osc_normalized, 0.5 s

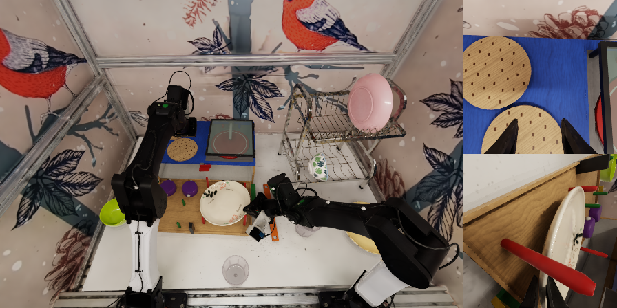R 284 5 74, 22 73 -65, 29 59 76, 6. L 553 237 224, 55 0 -83, -2 -100 -1, 44. Camera -48 61 797, 64 0 -77, -1 -100 -1

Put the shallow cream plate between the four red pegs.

[-0.011, -0.040, 0.039, 0.001, -0.009, -0.001, 0.59, 0.000, 0.000, 0.000, 0.000, 0.000, 0.000, 0.02]
